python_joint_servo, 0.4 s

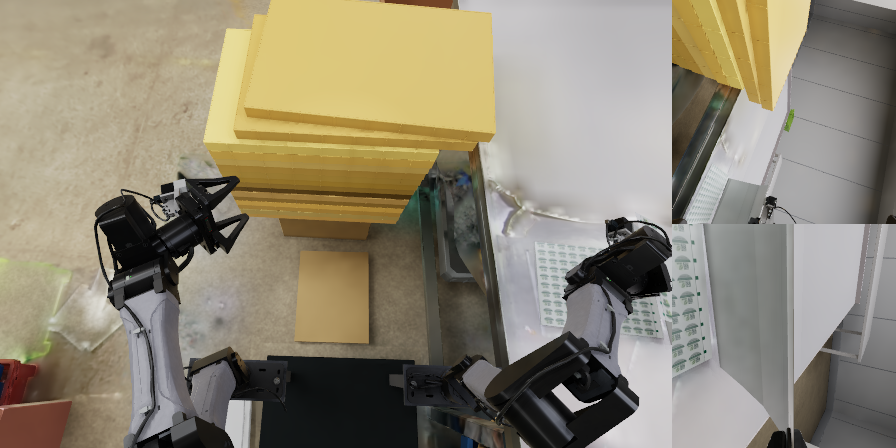R joints -47 80 45 3 35 -69, 195 -579 208, 4 -89 -45, 1 -45 89, 2. L joints 25 61 45 -18 67 -71, 301 207 294, 69 -69 -23, 32 0 95, 91. Camera 20 23 916, 36 1 -93, 3 -100 0
right.servo_j([-0.826, 1.397, 0.791, 0.045, 0.614, -1.206])
right.gripper.move(0.002)
left.servo_j([0.444, 1.059, 0.777, -0.306, 1.165, -1.240])
left.gripper.move(0.091)

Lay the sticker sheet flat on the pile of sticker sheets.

right.servo_j([-0.714, 1.399, 0.614, 0.137, 0.679, -1.072])
right.gripper.move(0.000)
left.gripper.move(0.092)
